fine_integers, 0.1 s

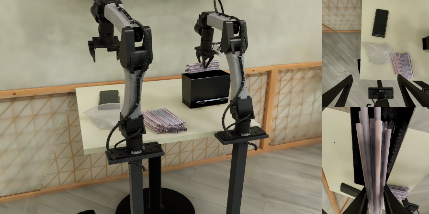R 396 -232 215, 15 0 -99, -96 -23 -14, 29. L 275 275 317, 46 0 -89, 0 -100 1, 93. Camera -1004 455 613, 88 -29 -37, -31 -95 0
39620,-23185,21524,-23886,18857,-1759,2937,27505,27517,31732,30473,56,7439,9309

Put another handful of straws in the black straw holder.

42724,-26057,21129,-21867,21302,-2035,0,27516,27513,31746,30467,52,7451,9320
